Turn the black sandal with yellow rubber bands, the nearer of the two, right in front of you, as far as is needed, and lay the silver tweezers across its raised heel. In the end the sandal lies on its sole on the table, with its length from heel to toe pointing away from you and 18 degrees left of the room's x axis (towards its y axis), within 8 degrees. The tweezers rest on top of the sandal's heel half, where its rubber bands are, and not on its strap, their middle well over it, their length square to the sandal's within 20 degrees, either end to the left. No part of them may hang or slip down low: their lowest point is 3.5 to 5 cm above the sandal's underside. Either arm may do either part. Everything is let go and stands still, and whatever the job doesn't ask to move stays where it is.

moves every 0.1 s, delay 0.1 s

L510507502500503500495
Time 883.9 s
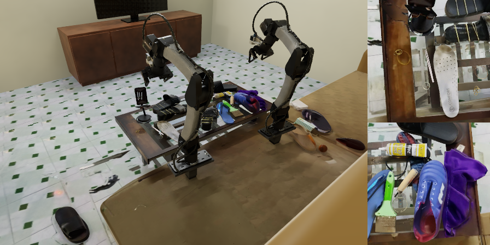C535 R609635599476587542587501549093 L469634521477587545589500546093

L519513505499507500495
L532522507499511500500
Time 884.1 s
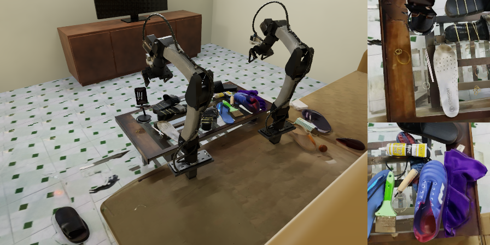C535 R609635599476587542587501549093 L471635521478587544590500545090

L540524510500514501500
L545527512501515501500
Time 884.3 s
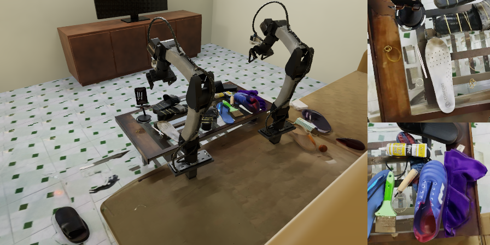C535 R609635599476587542587501549093 L477640522483588544593499537089

L547529514502516501500
L547531516502516501500
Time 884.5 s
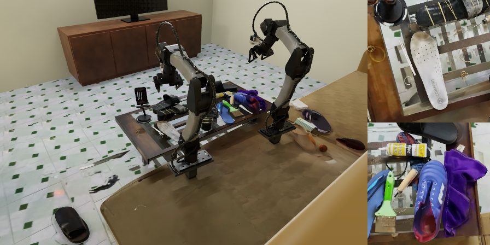C535 R609635599476587542587501549093 L486646524489589544596499527089

L547531517502515501500
L547530518503515501500
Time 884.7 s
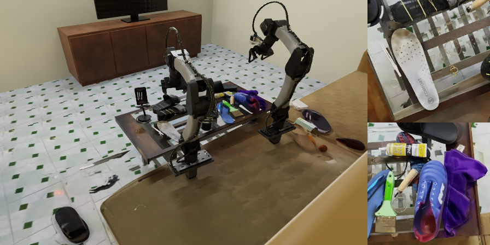C535 R609635599476587542587501549093 L495652525494590544599499515089

L547530519503515501500
L546531519503514501500
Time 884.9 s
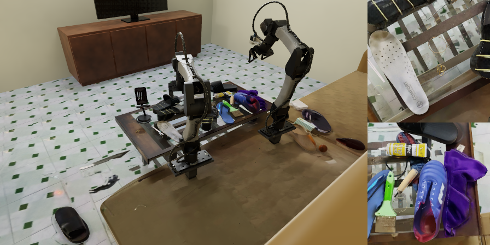C535 R609635599476587542587501549093 L504658527499590543600499504089

L547531520503514501500
L543532519503514501500
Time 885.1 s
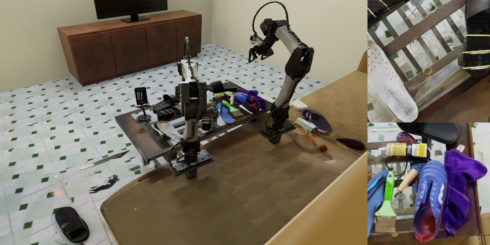C535 R609635599476587542587501549093 L512664529503591542600500493089

L541534519503513500500
L533531518503511500500
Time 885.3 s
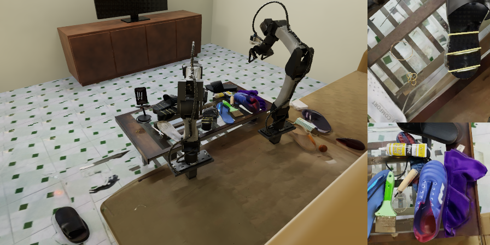C535 R609635599476587542587501549093 L520670530507591541599500483089

L529528517503510500500
L523522516503506500500
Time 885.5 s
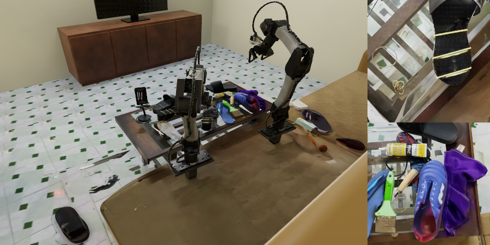C535 R609635599476587542587501549093 L526676532510591540597500476089

L520520513503504500500
L516517510503501500500
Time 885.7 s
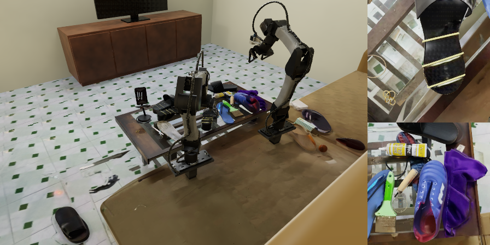C535 R609635599476587542587501549093 L529680534512591539596500471089

L513516509503499499500
L510513508502498499500
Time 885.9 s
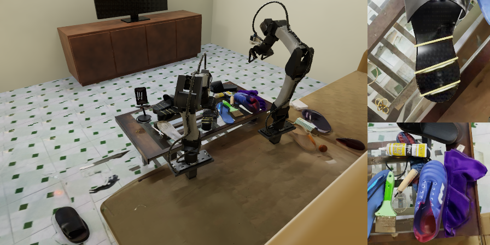C535 R609635599476587542587501549093 L532683535512591540595500469089

L509512507502498500500
L506508505
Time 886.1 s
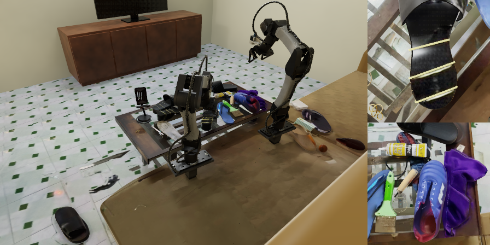C535 R609635599476587542587501549093 L534685535513591540595500470089

L503505503
L500503503
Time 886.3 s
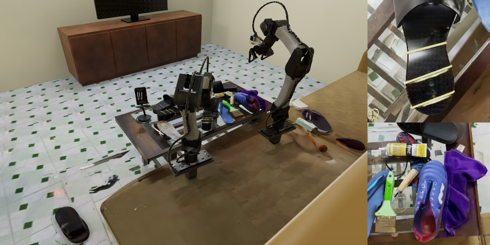C535 R609635599476587542587501549093 L535686536513590541595500469089

L499502502
L499503501
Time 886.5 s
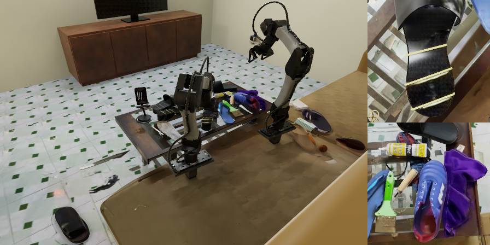C535 R609635599476587542587501549093 L535686536513590542595501470089

L499503500
L500503499
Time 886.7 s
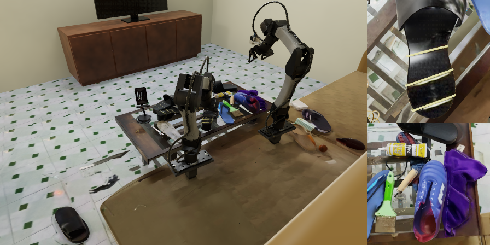C535 R609635599476587542587501549093 L535686537512590542596501471089

hold
hold
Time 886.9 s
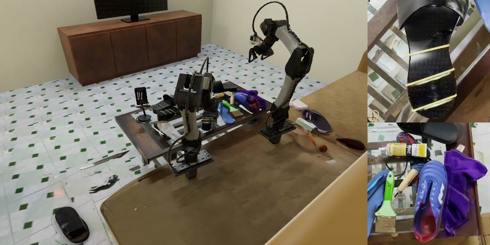C535 R609635599476587542587501549093 L535686536512590542596501471089

hold
hold
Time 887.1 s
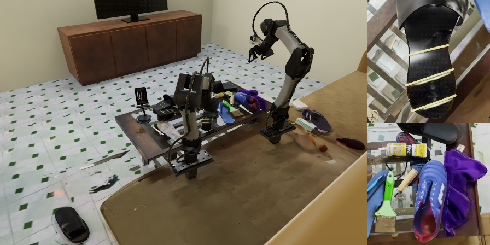C535 R609635599476587542587501549093 L535686536512590542596501471089

L504512508
L507524516
L510534520500501500500
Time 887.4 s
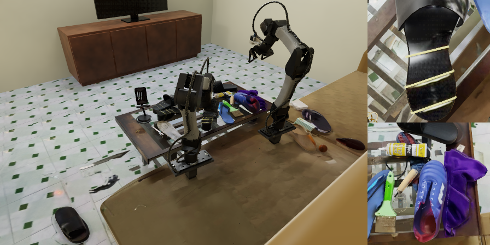C535 R609635599476587542587501549093 L535688537512590541596501471089

L510534523
L510525523504501498500
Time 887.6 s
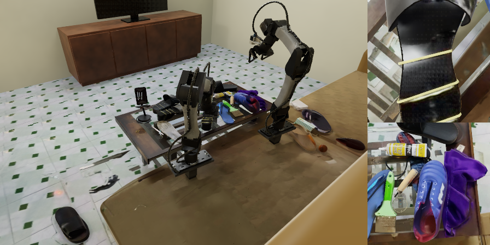C535 R609635599476587542587501549093 L536696539511592538596501471089

L509519524505501498500
L508514520505501498500
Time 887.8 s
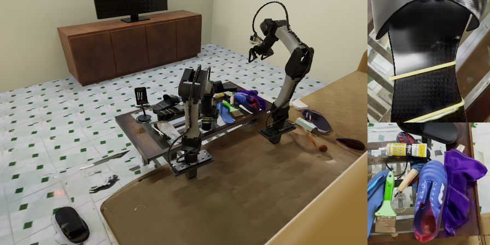C535 R609635599476587542587501549093 L537701542511592538596501471089

L506513517504501498500
L505511512503501498500
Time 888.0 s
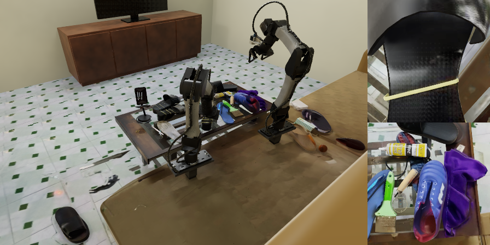C535 R609635599476587542587501549093 L538704545511591539596501471089

L504509510
L503505507
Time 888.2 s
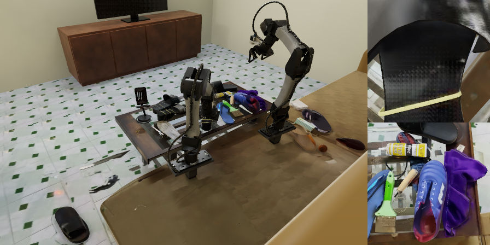C535 R609635599476587542587501549093 L539706546511591540596501471089

L502502505
L502500503
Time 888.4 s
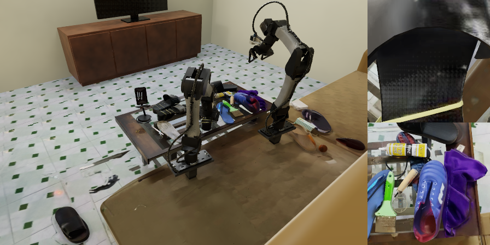C535 R609635599476587542587501549093 L539707547512590541596501471089

hold
hold
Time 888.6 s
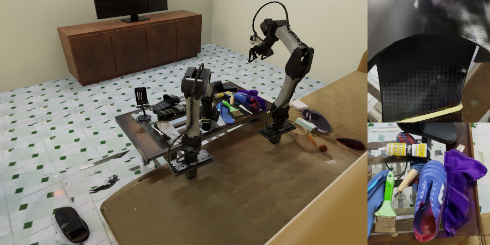C535 R609635599476587542587501549093 L539707548512590542596501471089

hold
hold
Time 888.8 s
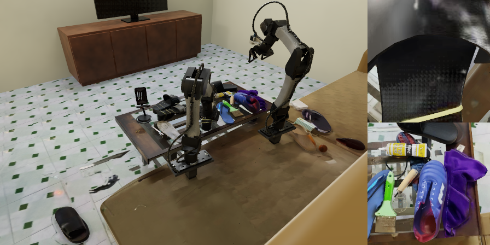C535 R609635599476587542587501549093 L539707548512590542596501471089

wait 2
L500499500500501500466
L500499500500500500466
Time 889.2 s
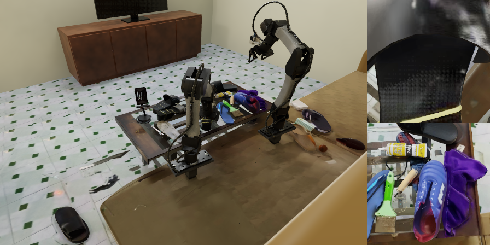C535 R609635599476587542587501549093 L539707548512590542596501470081

L500499500500500500483
L501499500500500500484
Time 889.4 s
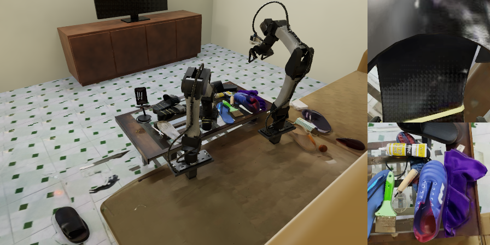C535 R609635599476587542587501549093 L539707548512590542595501470071

L500499500500500500484
L500499500500500500484
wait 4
L500492500
L500485500
L501478500
L501472500500498500490
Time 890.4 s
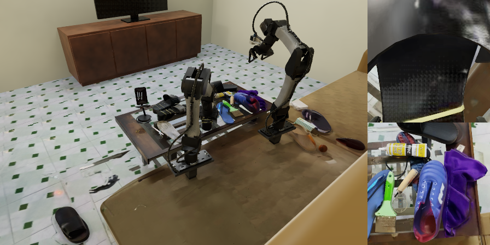C535 R609635599476587542587501549093 L539707547512591541595501470071

L503473502502495500490
L505475505504491499490
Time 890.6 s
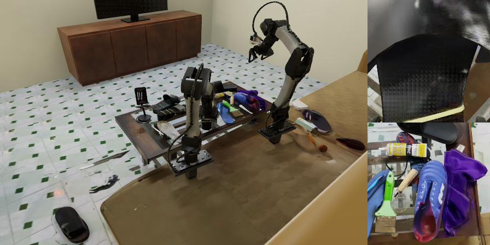C535 R609635599476587542587501549093 L539705546511592538595501470071

L508480506505486499490
L508483508505481499490
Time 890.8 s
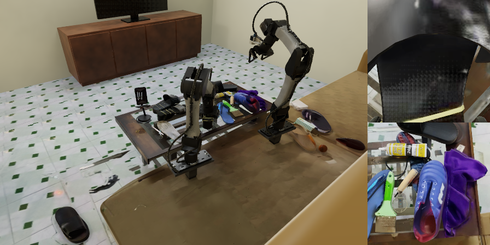C535 R609635599476587542587501549093 L540703545511592537596500472071

L508483511506476500490
L508484513506473500490
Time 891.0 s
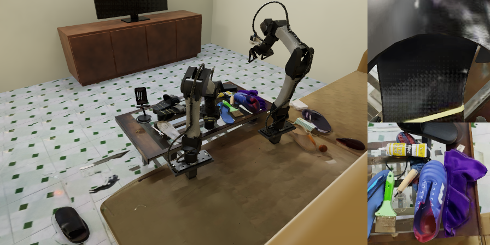C535 R609635599476587542587501549093 L542703544508592538598500479071

L508487513506471500490
L506492511504469501490
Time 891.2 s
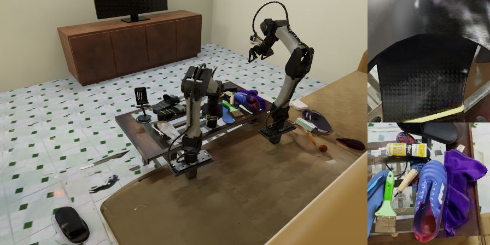C535 R609635599476587542587501549093 L545701545505592540599500489071

L505493511504467501490
L504492511504466502490
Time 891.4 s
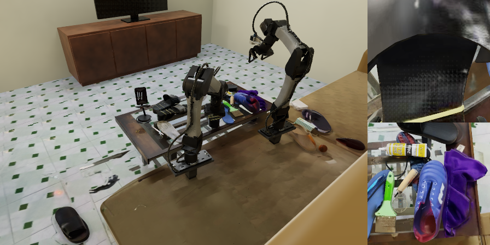C535 R609635599476587542587501549093 L547701546500592539600500501071

L503491512505467502490
L502491511505468502490
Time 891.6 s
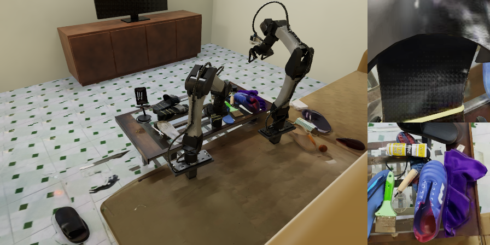C535 R609635599476587542587501549093 L549701547494592539599500514071

L500492510505470503490
L499492509505471504490
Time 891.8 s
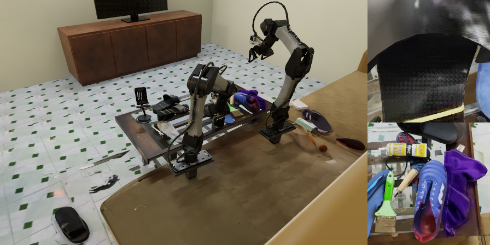C535 R609635599476587542587501549093 L551701548490592538596500527071

L498496508504474504490
L497499507504477504490
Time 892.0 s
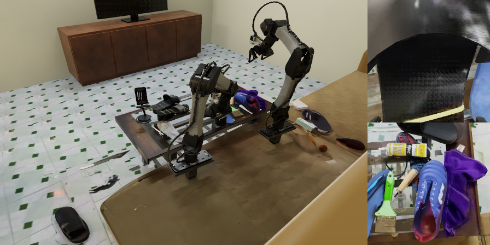C535 R609635599476587542587501549093 L553701549485592536592500538071

L494504505504483504490
L492505504504488505490
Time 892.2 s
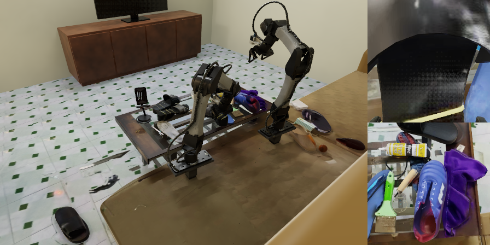C535 R609635599476587542587501549093 L554702549482592534589500546071

L492504504505492505490
L492503505505495504490
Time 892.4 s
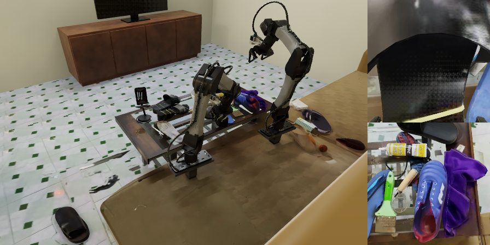C535 R609635599476587542587501549093 L554704549480592533586500550071

L493504505505496504490
L492506504504496505490
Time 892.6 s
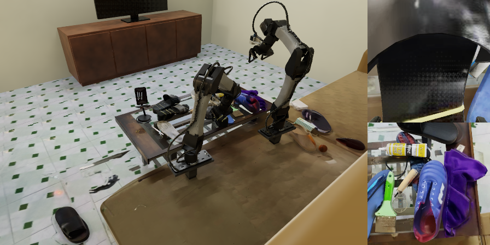C535 R609635599476587542587501549093 L554705549480592534586500551071

L492507504504496505490
L492508503504497505490
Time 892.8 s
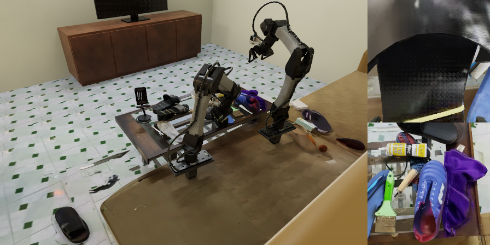C535 R609635599476587542587501549093 L554705550480592534586500552071

L492507503503497505490
L492505502503497504490
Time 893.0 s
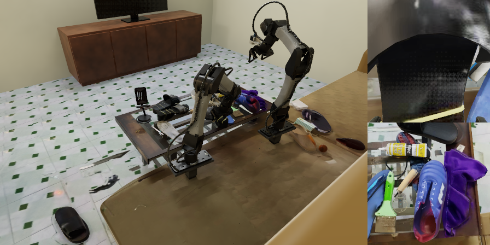C535 R609635599476587542587501549093 L554706550480591535586499552071

L492504502502497504490
L493504501502497504490
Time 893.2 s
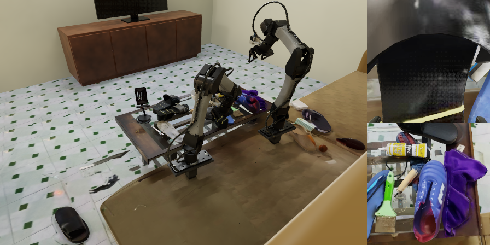C535 R609635599476587542587501549093 L554706550479591535586500552071

L493503501502498504490
L493503501502498504490
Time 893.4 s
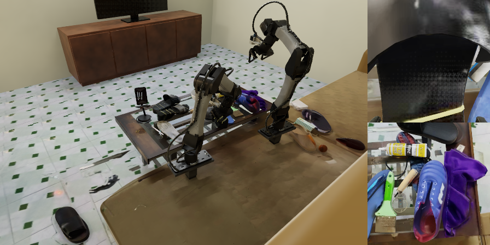C535 R609635599476587542587501549093 L554706550479591535586500552071

L492503501501498504490
L493502500501498503490
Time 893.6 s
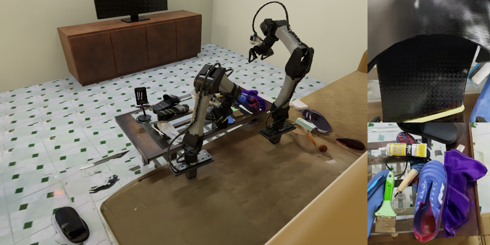C535 R609635599476587542587501549093 L554707550478591536585500552071

L495501500
L495501500
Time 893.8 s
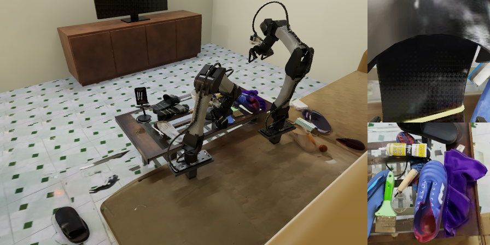C535 R609635599476587542587501549093 L554707550478591536585500552071

L495501500
L496501500
